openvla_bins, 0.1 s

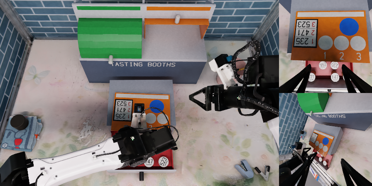R 184 8 646, -63 -2 78, 77 -10 62, 75. L -2 140 738, 1 -8 100, 100 2 -1, 76. Camera 867, -1 -45 -89

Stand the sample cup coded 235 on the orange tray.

128 128 128 128 128 128 206 130 133 129 130 128 129 208
